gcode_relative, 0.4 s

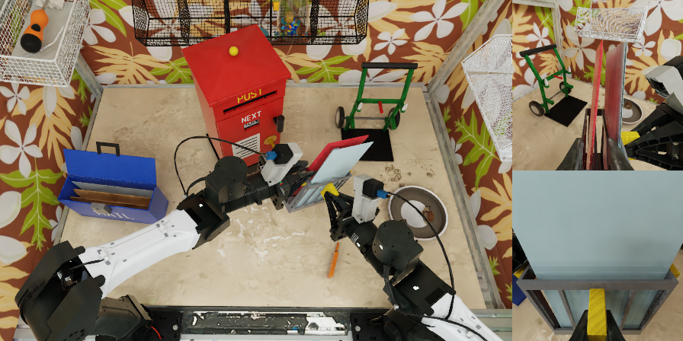R 261 -144 202, 85 47 -23, 39 -86 -33, 12. L 295 -83 263, 40 -91 -12, -91 -41 5, 23. Camera -5 10 855, 45 2 -89, 1 -100 -2

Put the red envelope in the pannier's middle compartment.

T1 G91 G1 X0.2 Y-0.7 Z-0.2 A0.0 B0.0 C0.0 S0.2
T2 G91 G1 X4.1 Y-10.1 Z-0.9 A0.1 B-0.1 C-0.1 S22.3
